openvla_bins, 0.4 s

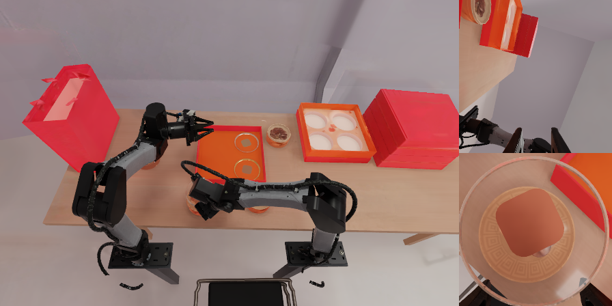R -72 180 875, -30 22 93, 73 -58 37, 80. L -67 -91 831, 97 -12 19, 3 -77 -64, 27. Camera 909, 3 -56 -83

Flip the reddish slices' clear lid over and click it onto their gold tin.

129 128 128 128 128 128 204 128 128 128 128 128 128 77
